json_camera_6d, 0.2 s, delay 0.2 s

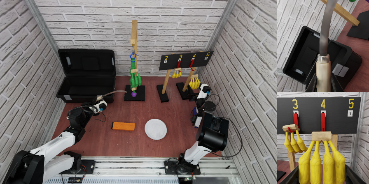R 359 -37 858, -14 -90 42, 99 -10 11, 74. L -262 48 845, 26 -68 69, 46 71 53, 22. Camera 904, 1 -62 -79
{"right": {"position": [0.359, -0.037, 0.858], "rotation": [0.052, -0.432, -0.900, 0.989, -0.102, 0.106], "gripper": 0.074}, "left": {"position": [-0.262, 0.048, 0.845], "rotation": [0.849, -0.179, -0.497, 0.461, 0.710, 0.531], "gripper": 0.022}}

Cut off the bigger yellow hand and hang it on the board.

{"right": {"position": [0.358, -0.042, 0.852], "rotation": [0.058, -0.424, -0.904, 0.990, -0.090, 0.105], "gripper": 0.070}, "left": {"position": [-0.261, 0.047, 0.843], "rotation": [0.847, -0.175, -0.503, 0.465, 0.703, 0.539], "gripper": 0.000}}
